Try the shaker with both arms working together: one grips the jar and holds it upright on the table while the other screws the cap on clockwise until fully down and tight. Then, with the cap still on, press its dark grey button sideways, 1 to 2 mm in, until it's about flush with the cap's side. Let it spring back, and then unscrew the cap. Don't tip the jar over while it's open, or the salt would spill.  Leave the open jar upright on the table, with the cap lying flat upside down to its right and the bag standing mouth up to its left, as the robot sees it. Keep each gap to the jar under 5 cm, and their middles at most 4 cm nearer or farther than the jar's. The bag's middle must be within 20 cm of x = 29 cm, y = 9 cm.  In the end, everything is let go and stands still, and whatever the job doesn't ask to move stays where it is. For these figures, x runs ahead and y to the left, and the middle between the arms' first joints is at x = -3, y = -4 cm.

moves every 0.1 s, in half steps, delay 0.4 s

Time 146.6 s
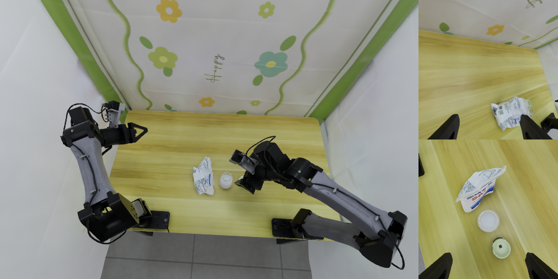C562 R529693320446581523544504590081 L435675351557562554580442481067

hold
hold
hold
hold
hold
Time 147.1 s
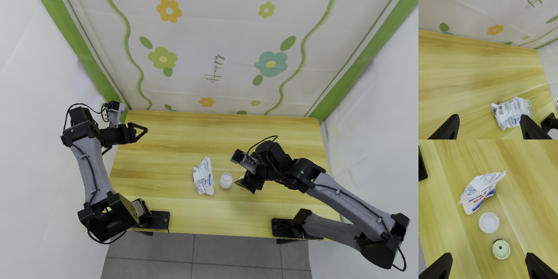C562 R529691320444579524544504590081 L435675351557562554580442481067

hold
hold
hold
hold
hold
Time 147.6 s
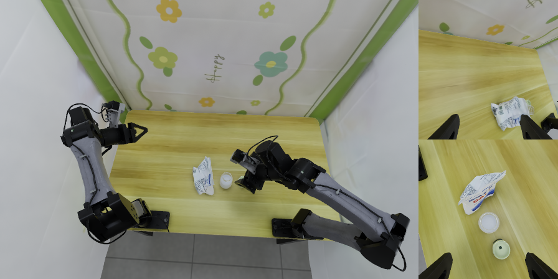C562 R529691320444579524544504590081 L435675351557562554580442481067

hold
hold
hold
hold
hold
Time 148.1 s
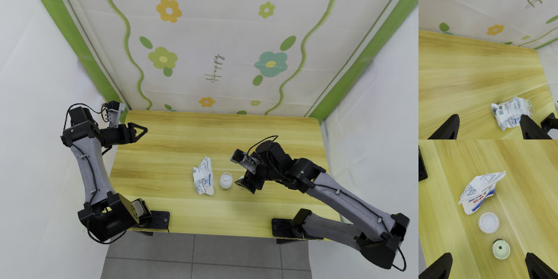C562 R529691320444579524544504590081 L435675351557562554580442481067

done
